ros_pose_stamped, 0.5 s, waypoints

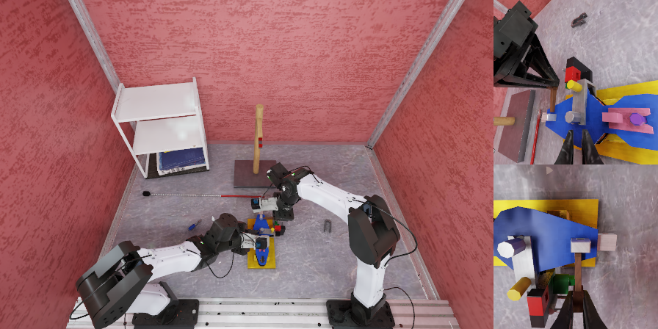R 300 -56 81, -2 20 -98, 100 1 -2, 9. L 231 23 96, 44 -72 -53, -79 -3 -61, 9. Camera -116 57 901, 63 0 -77, 1 -100 1
right_pose: {position: {x: 0.3000, y: -0.0564, z: 0.0810}, orientation: {x: -0.700, y: -0.707, z: -0.064, w: 0.077}}
right_gripper: {position: 0.0092}
left_pose: {position: {x: 0.2308, y: 0.0229, z: 0.0958}, orientation: {x: 0.536, y: -0.693, z: 0.479, w: 0.053}}
left_gripper: {position: 0.0086}

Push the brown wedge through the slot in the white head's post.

right_pose: {position: {x: 0.3004, y: -0.0563, z: 0.0810}, orientation: {x: -0.700, y: -0.707, z: -0.064, w: 0.077}}
right_gripper: {position: 0.0000}
left_pose: {position: {x: 0.2302, y: 0.0237, z: 0.0817}, orientation: {x: 0.536, y: -0.696, z: 0.474, w: 0.058}}
left_gripper: {position: 0.0083}
